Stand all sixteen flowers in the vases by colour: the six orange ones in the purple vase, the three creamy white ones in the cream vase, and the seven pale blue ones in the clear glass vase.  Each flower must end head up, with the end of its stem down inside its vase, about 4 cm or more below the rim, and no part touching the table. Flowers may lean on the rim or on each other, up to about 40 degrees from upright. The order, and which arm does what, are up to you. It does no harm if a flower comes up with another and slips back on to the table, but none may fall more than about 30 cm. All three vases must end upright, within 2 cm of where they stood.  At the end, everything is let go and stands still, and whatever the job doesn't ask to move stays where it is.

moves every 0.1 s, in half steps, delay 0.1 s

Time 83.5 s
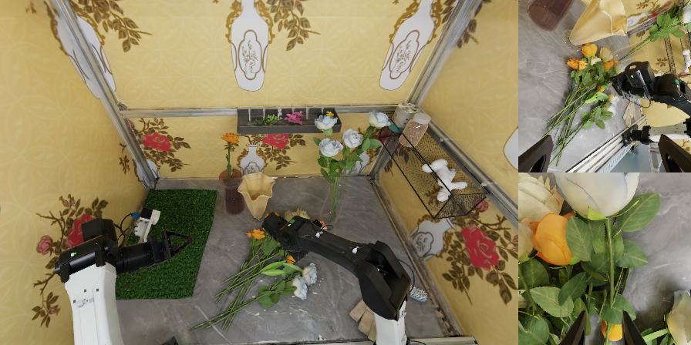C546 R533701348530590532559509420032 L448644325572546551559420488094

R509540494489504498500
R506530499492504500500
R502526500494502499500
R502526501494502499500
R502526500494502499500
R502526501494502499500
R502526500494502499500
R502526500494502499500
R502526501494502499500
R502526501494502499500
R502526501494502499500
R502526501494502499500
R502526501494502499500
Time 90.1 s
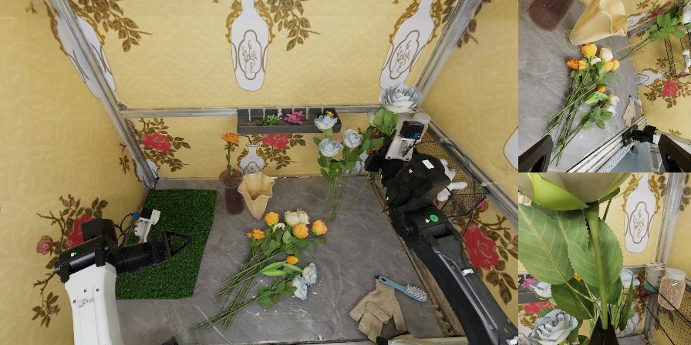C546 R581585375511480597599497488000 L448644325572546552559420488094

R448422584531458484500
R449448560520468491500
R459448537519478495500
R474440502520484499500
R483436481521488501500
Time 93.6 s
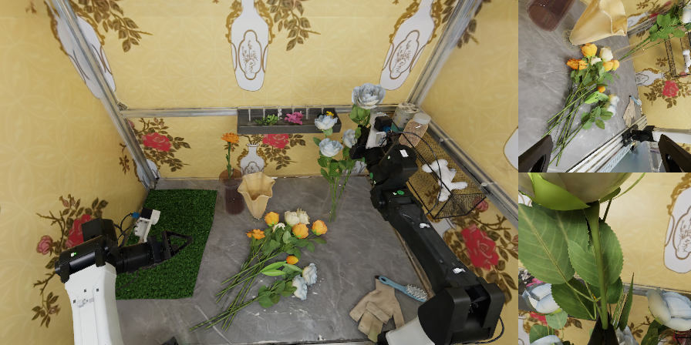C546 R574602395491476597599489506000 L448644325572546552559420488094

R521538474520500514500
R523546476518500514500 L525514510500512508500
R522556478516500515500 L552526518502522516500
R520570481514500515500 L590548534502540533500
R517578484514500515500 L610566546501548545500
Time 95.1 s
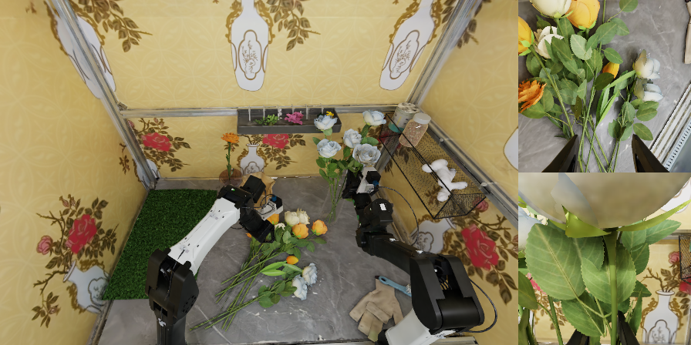C546 R580642388496472596600501505023 L511679346546589495558466426043

R507466369503496503500 L541592515504536540489
R497486369499492502500 L521590501502524533500
R473522371485476496517 L503592489499512523500
R453552372471460491517 L504596491500506516500
R431570368464448486522 L505598497501504512500
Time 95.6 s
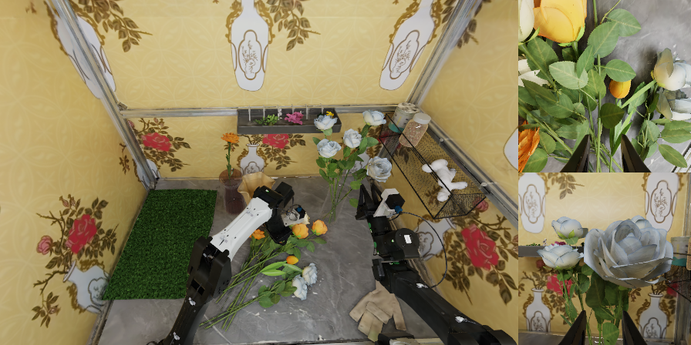C546 R581634361491467594600499509036 L521695348529595489548476415028

R421584371459442485514 L515584501504504507500
R412604373453438483521 L516558506505502505500
R410618376446438480515 L510542506503502505500
R412622375446440480520 L503532503501500506500
R414624375445440478513 L498528499500500508500
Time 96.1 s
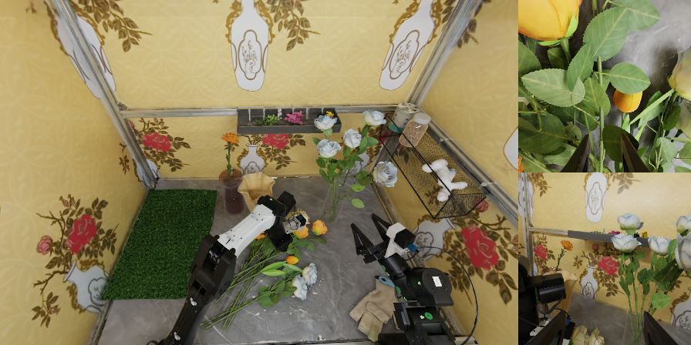C546 R568637331457478588590491542070 L523704348528596489546477414028

R421618387448446480516 L495526497500500508500
R431604395452452481510 L495526495498500509500
R446578412461462485510 L495528495498500509500
R461558423470470487506 L495526495498500509500
R479542454479482491500 L495526495498500509500
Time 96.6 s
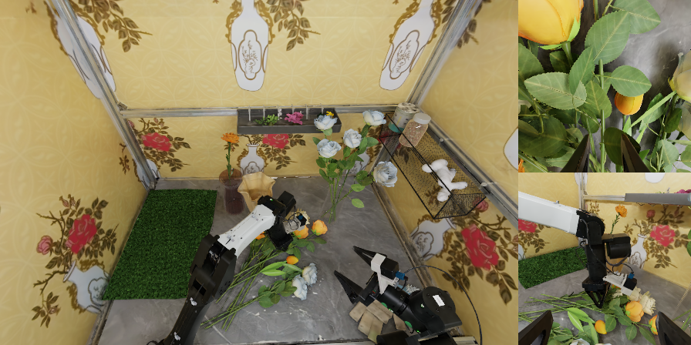C546 R555651310431503572572495569092 L524704348528595490546477414028

R492530475486492493500 L495526495498500509500
R500518490491498496500 L495526495498500509500
R500510492 L495526495498500509500
R501502494 L495524495498500509500
R501500496 L495520495498500507500
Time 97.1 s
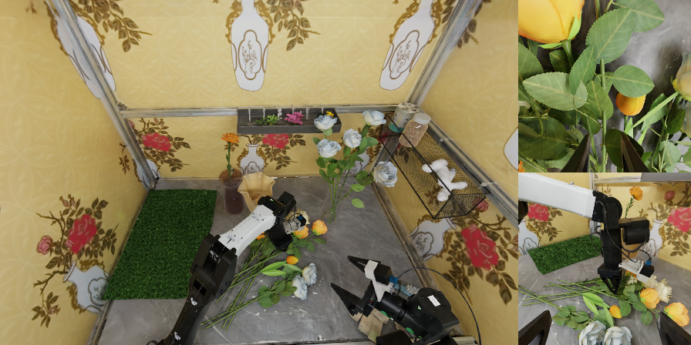C546 R553655306427511567568499574094 L523706348527596490547478414028

R501498496 L497510497
R501496496 L497504497
R501496494 L498502499
R501498494 L497502497
R499498494
R499498494
R501498494
R501498496
R501496496
R501496494
R499496494
R499496494
R501496496
R501496496
R501496496
R501496496
R501496496
R501496494
R501496494
R501496496 L502508500
R501496494 L504518501
R499496494 L506526501
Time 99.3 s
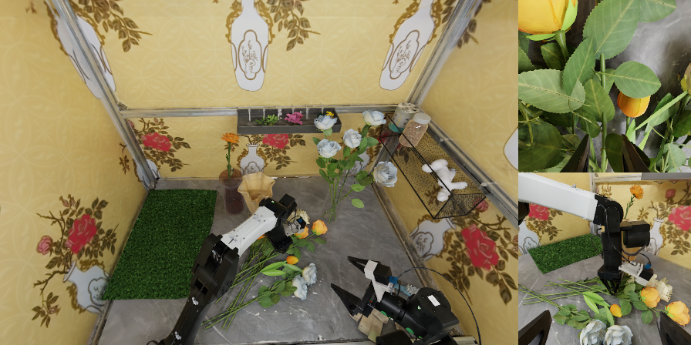C546 R553655306427511567568499574094 L523708347524596489547478415028

R499496494 L509528504
R501496496 L512532505
R501496496 L512534505
R501496496 L510528506
R501496496 L508520506
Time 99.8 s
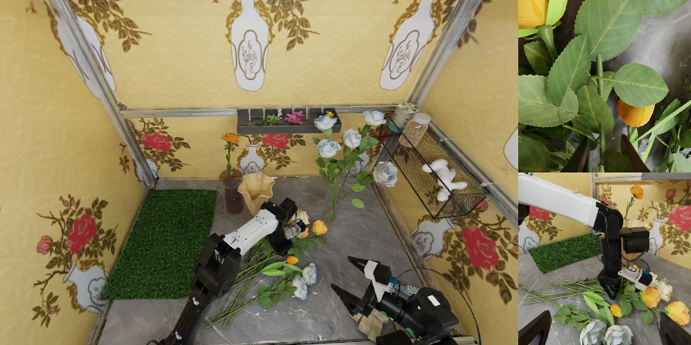C546 R553655306427511567568499574094 L523713346524596488547478415028

R501496496 L506512509504500499472
R501496496 L506508507504500499472
R501496496 L503508505502500500491
R501496496 L503508505
R501496496 L505506505
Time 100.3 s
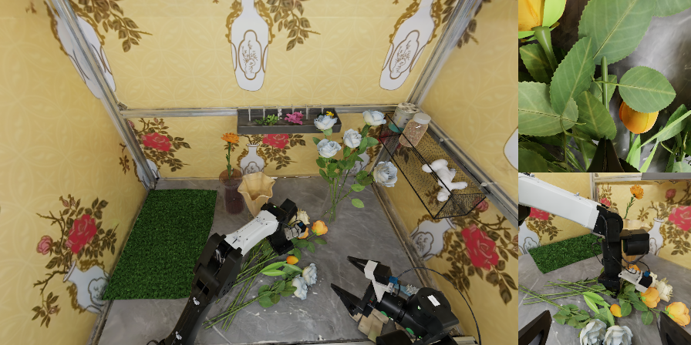C546 R553655306427511567568499574094 L524714346524596489547479415000

R499496494 L503508505
R499496494 L503508505
R501496496 L505508505
R501496496 L505506505
R501496496 L503508505
R501496496 L503508505
R501496496 L505506505
R501496496 L505508505
R501496496 L503508505
R501496496 L503508505
R499496494 L505508505
R499496494 L503508505
R499496494 L503508505
R501496496 L503508505
R501496496 L503508505
R501496496 L505508505
R499498494 L503508505
R499498494 L503506505
L505506505
L505506505
L503506505
L505506505
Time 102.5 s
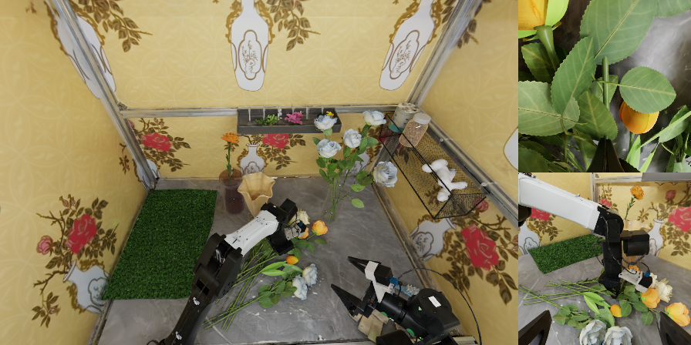C546 R553655305427511567567498574094 L524714346524596489548479415000

L505506505
L505506505
L505506505
L505506505
L505506503502502500514
L505506503502502500514
L503506503502500500510
hold
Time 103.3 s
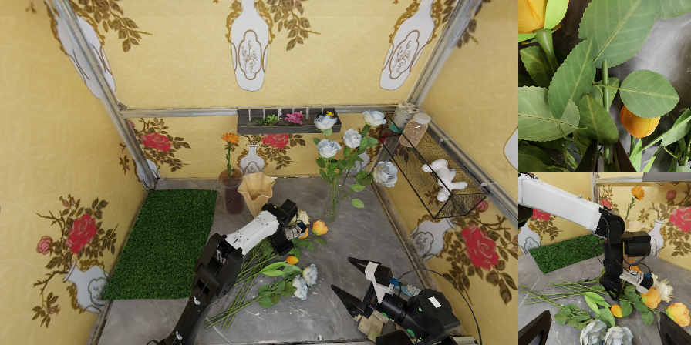C546 R553655305427511567567498574094 L524714347524597490548479415014

hold
hold
L500504500
L502510500
L502510500
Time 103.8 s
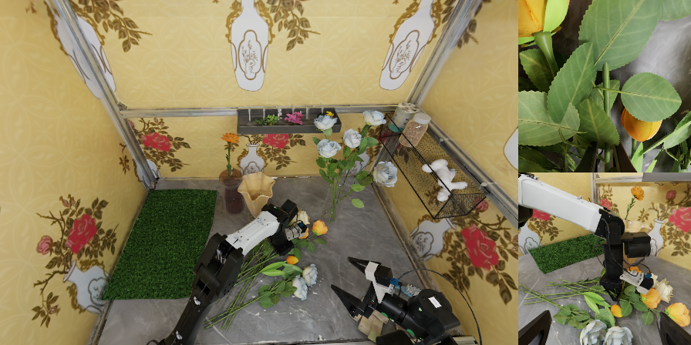C546 R553655305427511567567498574094 L524715347524597490548479414014

L502508500
L500506500500500500487
L500504500500500500487
hold
hold
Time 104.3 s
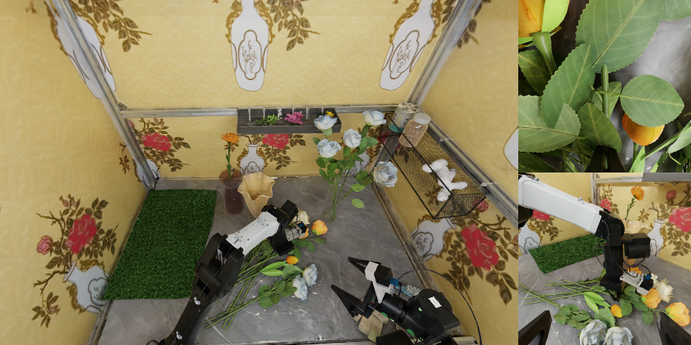C546 R553655305427511567567498574094 L524716347524597490548480414002

hold
hold
hold
hold
hold
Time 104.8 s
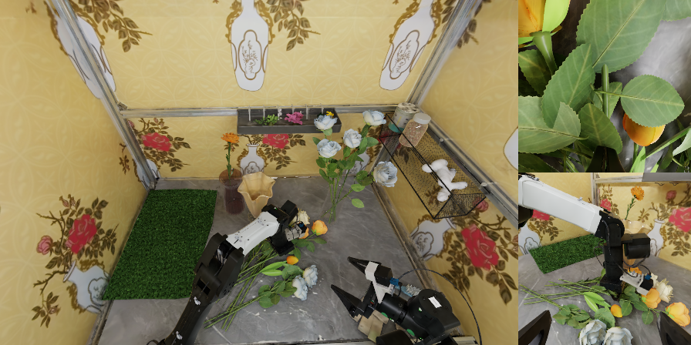C546 R553655305427511567567498574094 L524716347524597490548480415001

hold
hold
hold
hold
L483480490501502494500
L464460480503502489500
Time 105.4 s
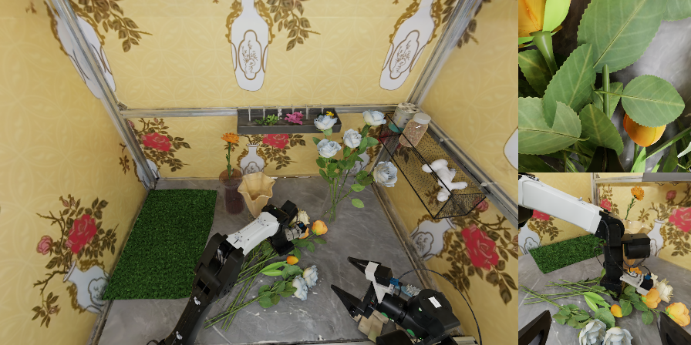C546 R553655305427511567567498574094 L524716347524597491548480415001

L443432469506502484500
L433406469509502479500
L437376484516500472500
L445358495521500466500
L453344503526496465500
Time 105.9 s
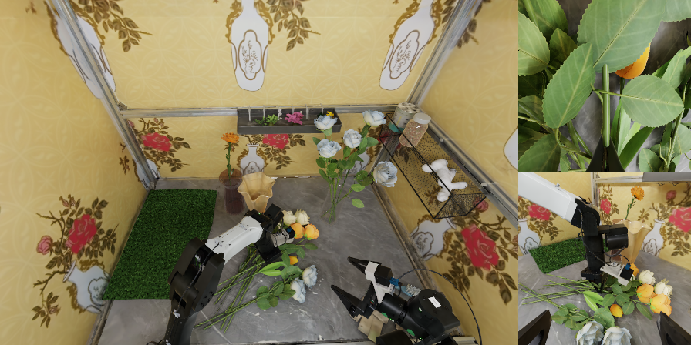C546 R553655305427511567567498574094 L512708339529595491547478415001

L456342506529494468500
L463328517532488470500
L465316525534484471500
L461306528534480471500
L460294532538478470500
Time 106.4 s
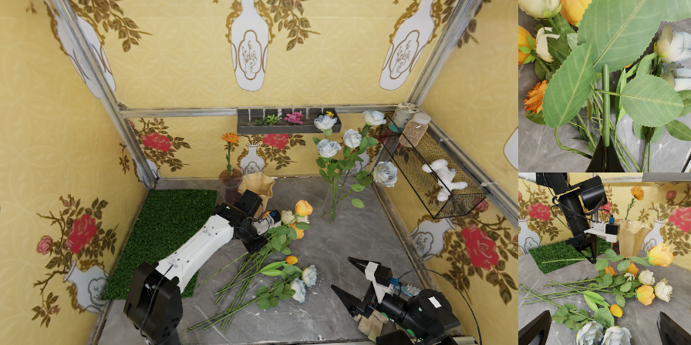C546 R553655305427511567567498574094 L503681342544589511550486415001

L458290531538474468500
L457290527538474468500
L455294527536474469500
L451298528536474471500
L444300532541470467500
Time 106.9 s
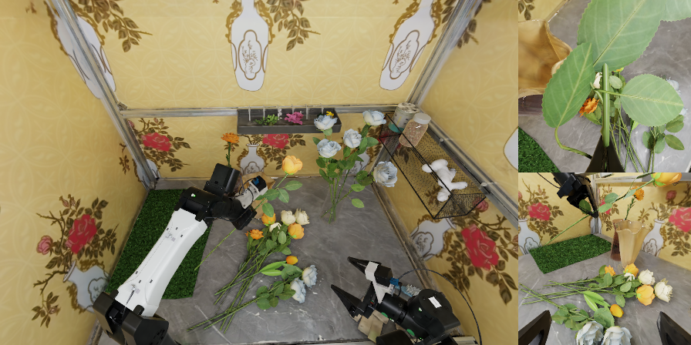C546 R553655305427511567567498574094 L496646352553575538561497421001

L441308537545468464500
L437318546556462458500
L434306557570458450500
L428292569583454445500
L424278578593450443500
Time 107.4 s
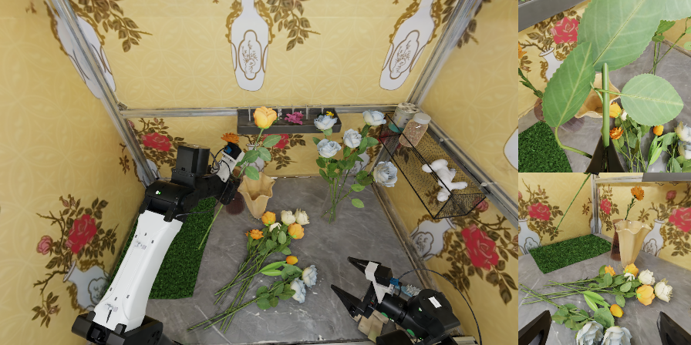C546 R553655305427511567567498574094 L485619363554551567577502436001

L420272585597448442500
L418268586601448441500
L429288597590452447500
L443318613576458455500
L466372615550470467500
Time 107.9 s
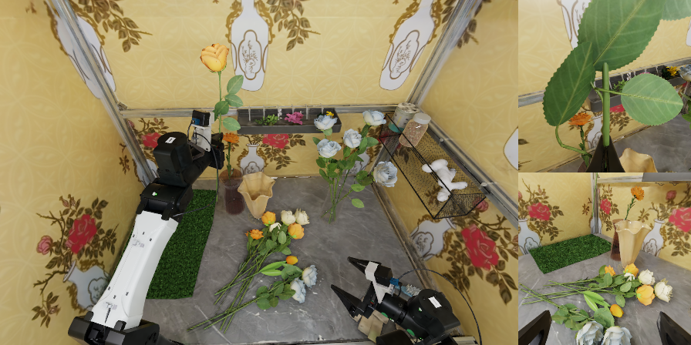C546 R553655305427511567567498574094 L473590384538501593593501462001

L479408600532478478500
L483424564521486485500
L483432539518488488500
L481442509512492491500
L480452493508494492500
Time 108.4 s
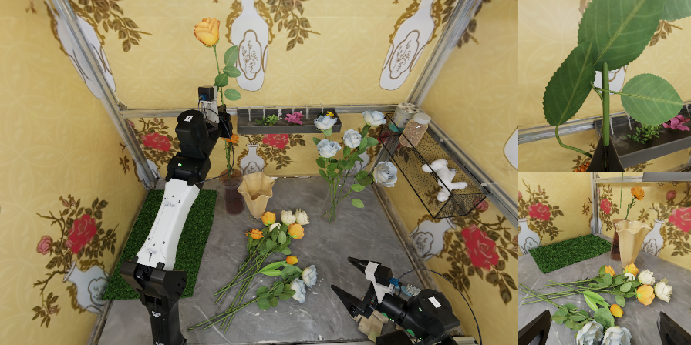C546 R553655305427511567567498574094 L474584407528486595596497471001

L481460482507496494500
L481456480509496494500
L481456482511496493500
L481456482511496493500
L481454480511496493500
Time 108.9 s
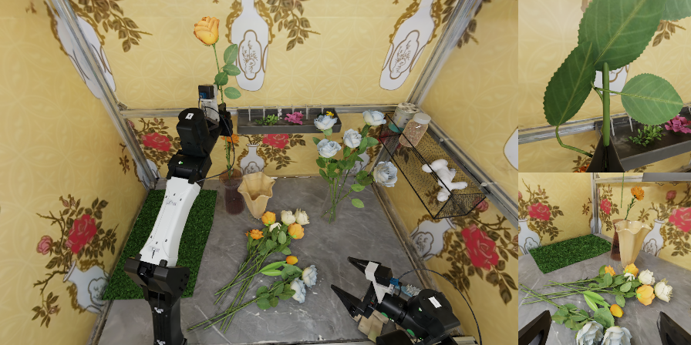C546 R553655305427511567567498574094 L473584408527487595596496472001

L483454479511496495500
L483454479511496495500
L483454479511496495500
L483454481511496495500
L483456479511496495500
L483458481511498495500
L486462483509498496500
L486462483509498496500
L486460483509498496500
L486460483509498496500
L486460483509498496500
L486464485509498496500
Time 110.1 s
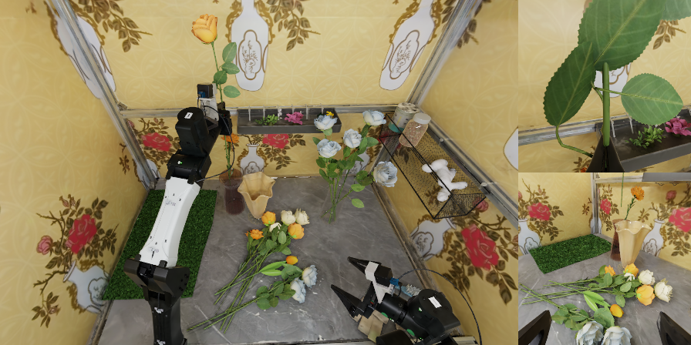C546 R553655305427511567567498574094 L473582407526486595596496473001

L486468485509498496500
L487472487507498496500
L487472489507498496500
L487472489507498496500
L488472486507498496500
L488472486507498496500
L488502493507498496500
L489530498505498497500
L488562501
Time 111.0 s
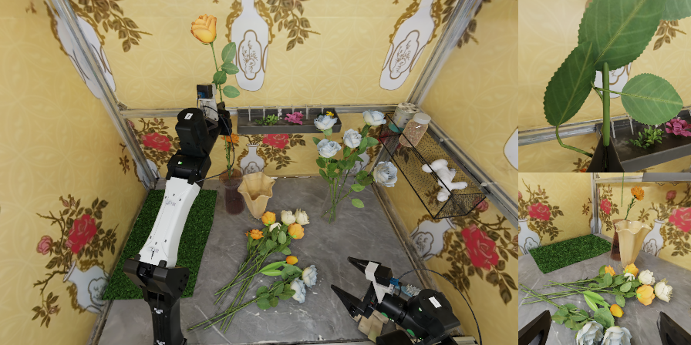C546 R553655305427511567567498574094 L473586408526488596596495473001

L483556498511498495500
L475534492516498490500
L467508490521496485500
R487504505490514500500 L466498486522496482500
R473510509477528499500 L466502486520498481500
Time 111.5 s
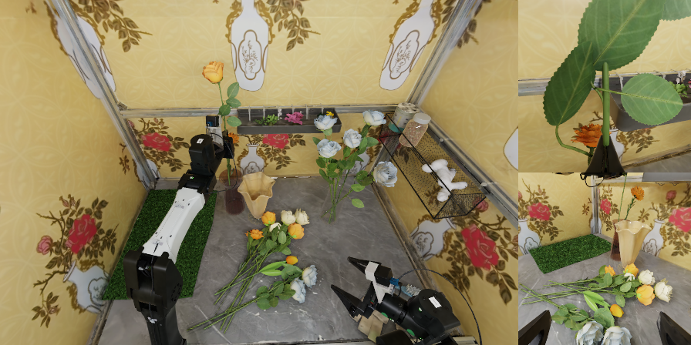C546 R553655305427511567567498574094 L471614414525498597597492475001

R460518520458556498500 L471518489516498482500
R472530554441594494500 L471532492514498482500
R480542579430624490500 L476546494514500482500
R473542574427636489500 L479554497512500483500
R472540564432638492500 L482556502512500483500
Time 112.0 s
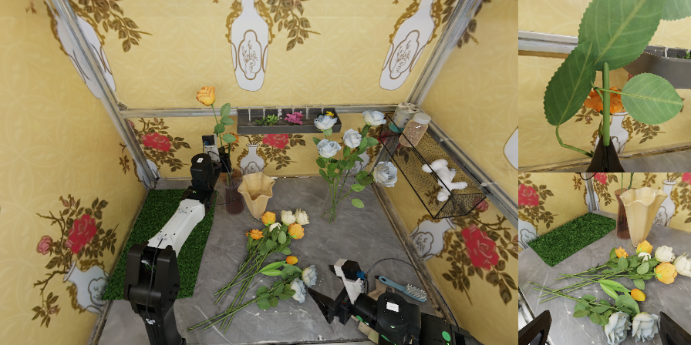C546 R536658303439538570578513562094 L466633414521500598596484479001

R487540559439636496500 L483560508510502483500
R494548543440626498492 L486558512509502486500
R490554527438616499492 L488552509507502488500
R488580517435610493474 L493516504510502491524
R484600504427604489478 L496488499513502493524
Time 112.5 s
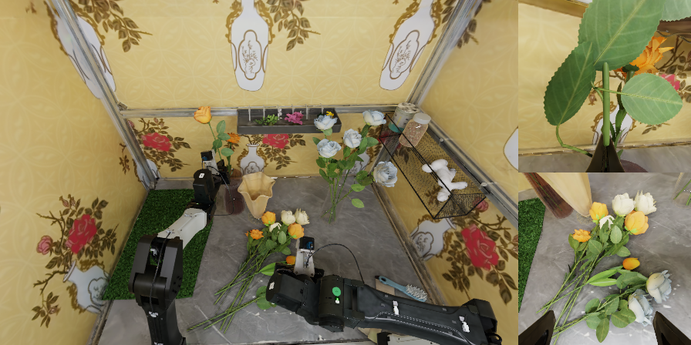C546 R518665314494572569597519488081 L463651416521501598595476480005

R480614495423598488468 L489468472513502495516
R478618487421594488478 L485468446510502498500
R489612480424586494472 L476460411508502498500
R494602475430578500482 L473426387514502497500
R515594468442556491489 L471406373517502494500
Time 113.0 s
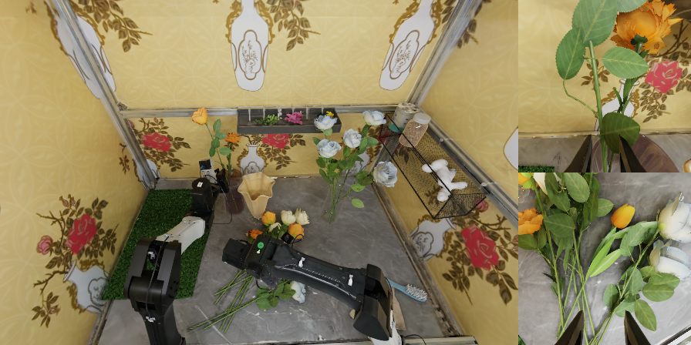C546 R505685321519594527574504433032 L461656408521504598595475481024

R521588468455538482500 L473410371515504492500
R534592469465522474500 L475434364492516483515
R545594475475514471500 L475458356470526476515
R553586481482512476500 L479480345449534469522
R554580487489510480500 L489504334436540466515
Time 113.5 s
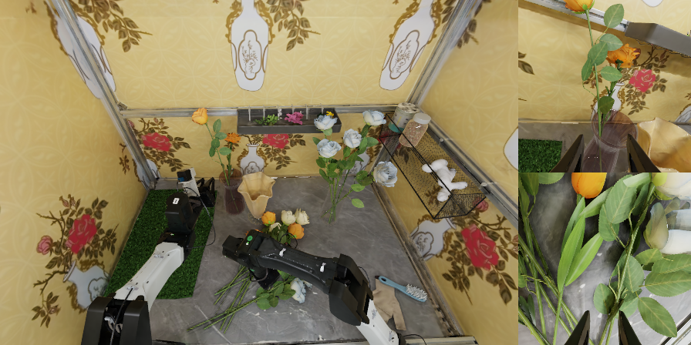C546 R505701319525597503561487422025 L453641382525504597592468477042

R541558490492508483500 L497534328424546465522
R529536493495506487500 L503550324415550463515
R523518494495506489500 L509540323416550461520
R529516491493506487500 L516524319422550459513
R532514488492506485500 L524518328433550461516
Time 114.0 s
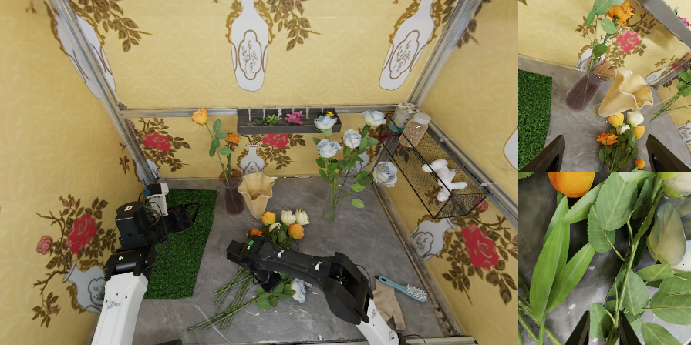C546 R507707319526597501559485421025 L445642354546533582578441480076

R534514488492506483500 L527514337442548463510
R536514487492506483500 L532510361453542468510
R536514487492506483500 L533506381460536471506
R536514487492506483500 L537498413476528479500
R536514487492506483500 L533488441490520484500
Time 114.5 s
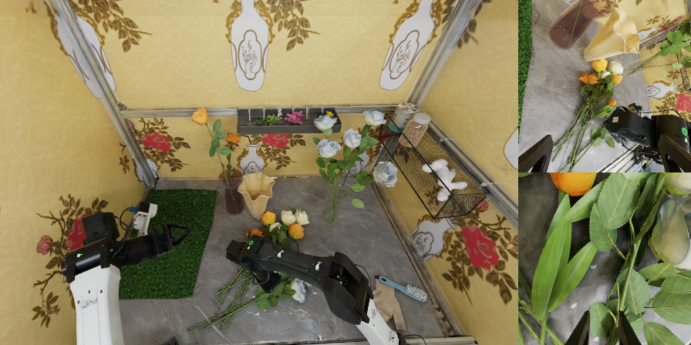C546 R506708319525597502559486421025 L444647330567549556564423491094

R536514487492506483500 L528484462499514488500
R534512488492504483500 L519480477504508491500
R528510489492502485500 L513480487506506492500
R521508493495502489500 L512480489507504494500
R515506494496500491500 L510480491507504494500
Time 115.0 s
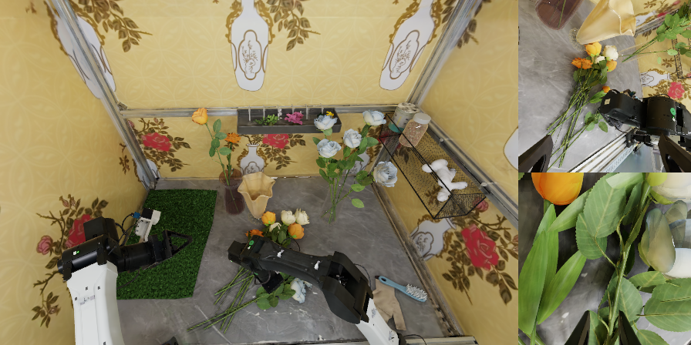C546 R509709318529596499557482420025 L447647326571549551561422491094

R513506495496500493500 L510480491507504494500
R513506495496500493500 L510480491506502492500
R511506495496500493500 L511480493506502492500
R511506495496500493500 L511480493506502492500
R511506495496500493500 L511480493504502493500
R511504495497500495500 L509480494505502495500
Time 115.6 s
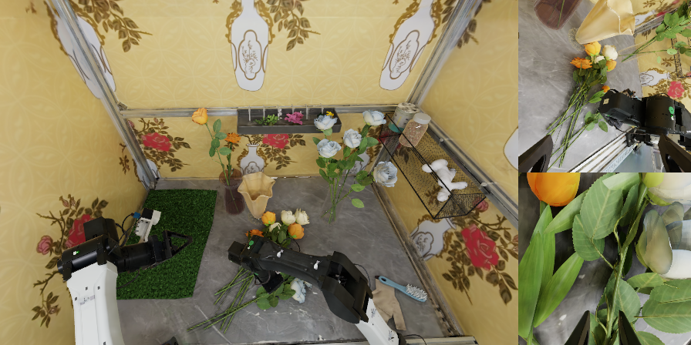C546 R509709318530595499557481420025 L447647326571549551561422490094

R509504496497500495500 L509480494505502495500
R509504496 L509480494504502493500
R509504496 L511482493504502493500
R507504496 L510482491504502493500
R507504496 L511482493504502493500
R507504496 L511482493504502493500
R507504496 L511482493504502493500
R507504496 L510482491504502493500
R507504496 L510482491504502493500
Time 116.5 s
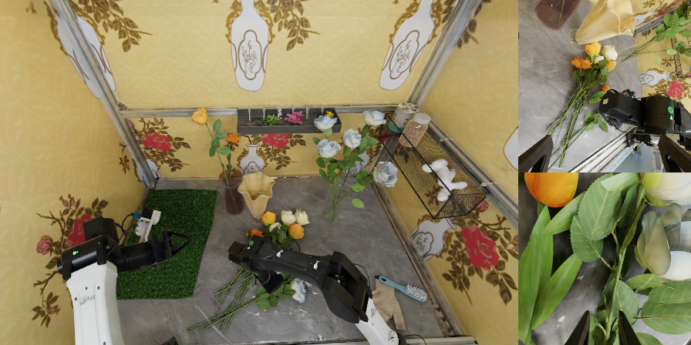C546 R510709318530595498557481420025 L447647326571548551561421490094

R507504496 L509484494505502495500
R507502496 L507484494505502497500
R506502499 L507486494505502497500
L507484494505502497500
L507484494505502497500
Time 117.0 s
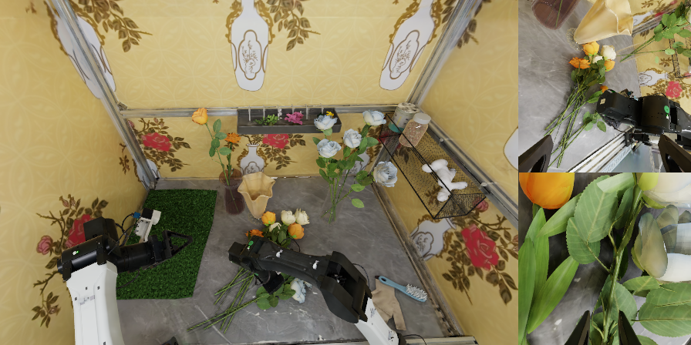C546 R510709318532595498556479420025 L447646326571548551560421490094

L507486494505502497500
L507486494505502497500
R505510497500490500500 L507486494505502497500
R509518496500482500500 L507486494505502497500
R506524499500484502500 L507486494505502497500
R495520505506486509500 L505486495
R489518513509490512500 L505488495
R489520513509492512500 L503492495
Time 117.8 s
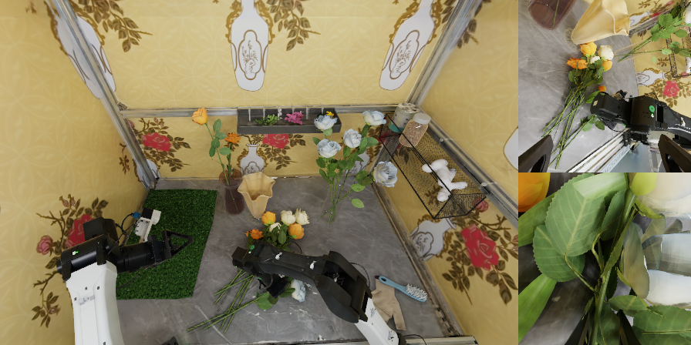C546 R514714316536593495559474423025 L448645326572546551559420488094

R489520513508494508500 L503494497
R489518513506494507500 L501496498
R489518513505496505475 L501496498
R489518513505496505475 L501496498
R482518521510496508491 L501496498
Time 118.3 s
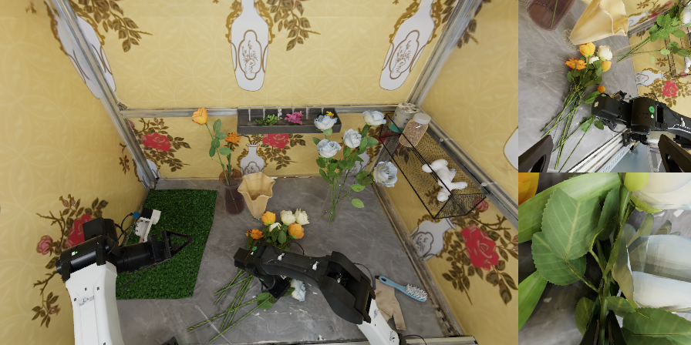C546 R516714314536593494560473425006 L448645326573546551559420488094

R477522524513496509500 L501496498
R477522524513496509500 L501496498
R477522524513496509500 L501496498
R477522524513496509497
R477522524513496509497
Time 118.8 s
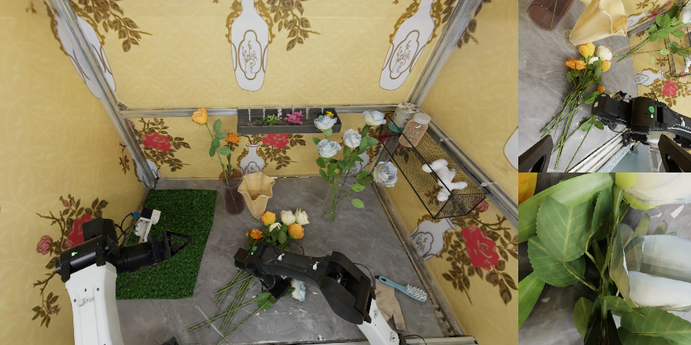C546 R516714314536593494560472425004 L448645325573546551559420488094

R477522524513496509497
R477522524513496509497
R477522524513496509497
R477522524513496509497
R477522524513496509497
R477522524513496509497
R501512537514496507497
R524504550515496504497
R551486568518496500497
R576470583519496493497
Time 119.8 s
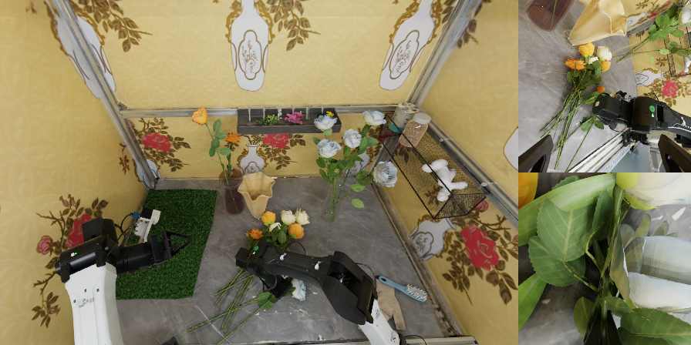C546 R518714315535594494560473425004 L448644325573546551559420487094

R568440586523494486497
R551410582524492482497
R529376567527486485497
R522360556528484487497
R536346545537478491497
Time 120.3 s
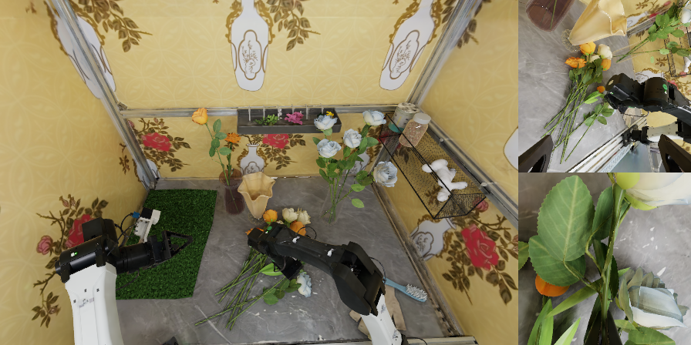C546 R527704329542591502557476422004 L448644325573546551559420487094

R544328539546472495497
R549306540557466499497
R547296542564460499497
R546298545565458495497
R542300545565458488497
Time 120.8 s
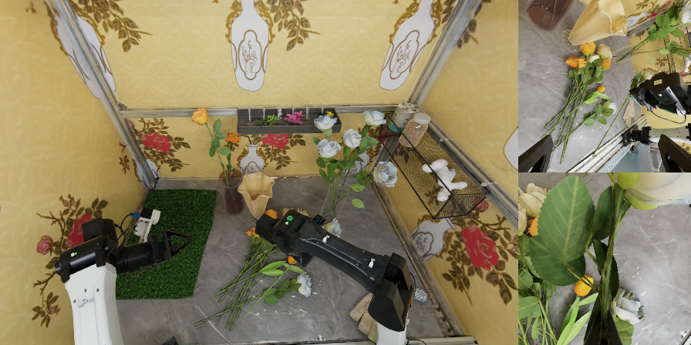C546 R536672335539585535570497429004 L448644325573546551559420487094

R540300546566460482497
R542296545567464478497
R546294546565470472497
R551290547564476466497
R558292552562486458497
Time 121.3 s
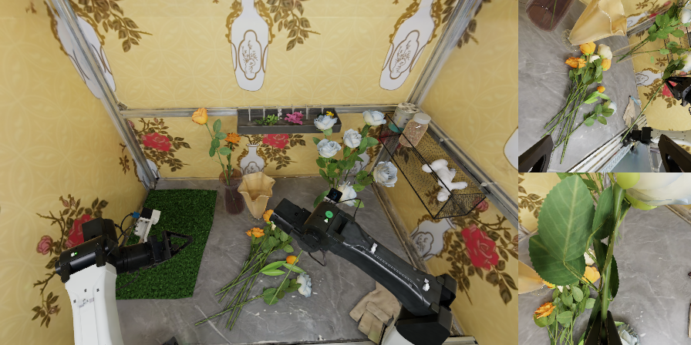C546 R541643341536566566583509445004 L448644325573546551559420487094

R565294554560496451497
R572300559554508450497
R568312562547516447497
R568324568554508450497
R572330569562498450497
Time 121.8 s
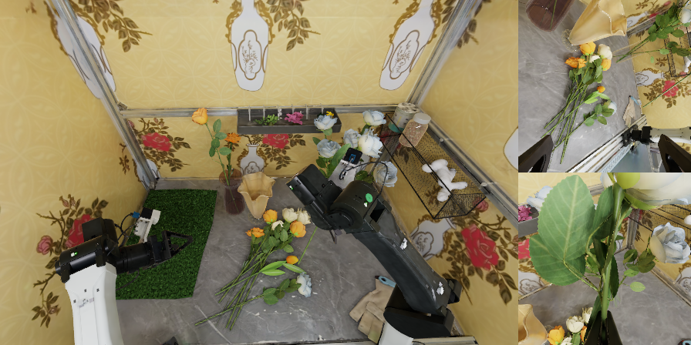C546 R551610353547533582586503449004 L448644325573546551559420487094

R577316570577484455497
R577262580603470467497
R591258606606466470497
R604262631604462471497
R602286640592464474497
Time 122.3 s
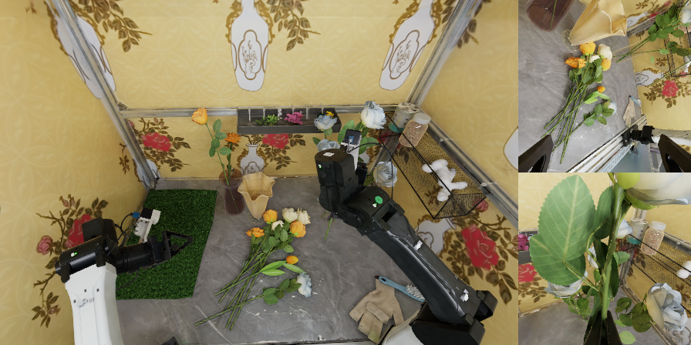C546 R560603367548513587588489453004 L448644325573546551559420487094

R593310638581468478497
R564340610568472482497
R515384579548474486497
R474410529537474493497
R472412494533480500497
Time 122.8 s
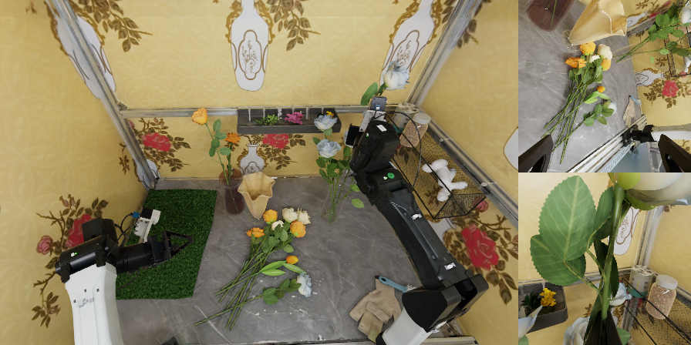C546 R578591394540490591591489459004 L448644325573546551559420487094

R487408472534488504497
R492410469532492505497
R497416470530494505497
R497418470530494505497
R499418469530494505497
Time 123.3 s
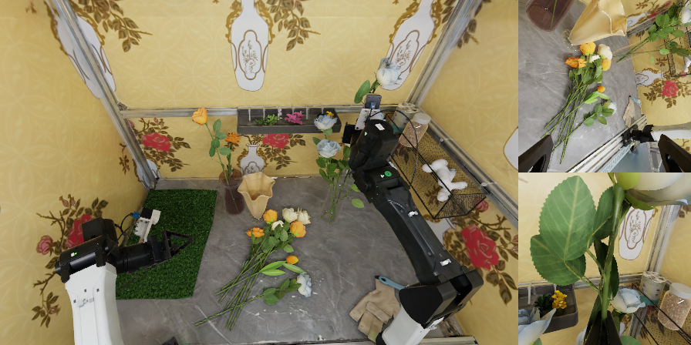C546 R575590395535488593593489464004 L448644325573546551559420487094

R499418469530496505497
R499420469530496505497
R501420469528496506497
R501420469529496508497
R501422469529496508497
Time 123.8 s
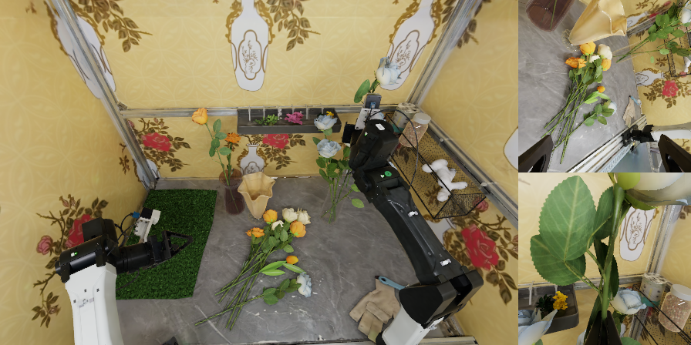C546 R575589395534488593593489464004 L448644325573546551559420487094

R501422469529496508497
R501422469528496506497
R501422469528496506497
R501422469528496506497
R501422469529496508497
R501424469528496506497
R501426469526498506497
R501430471526498506497
R501432471524498506497
R504434472524498506497
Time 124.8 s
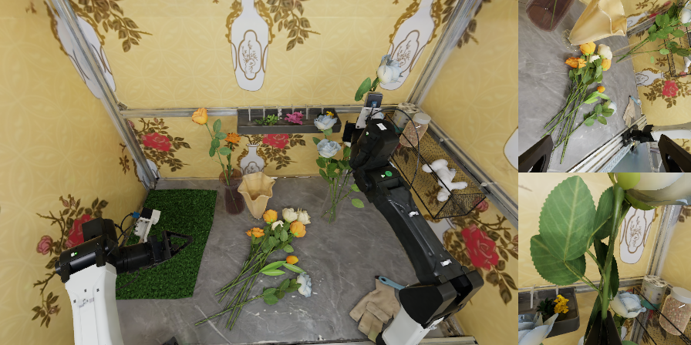C546 R575588395534486593593490465004 L448644325573546551559420487094

R504436472524498505497
R502438473522498505497
R502438473522498505497
R499464478524498506497
R500490482524498506497
R495530489524498505497
R496546493526498506497
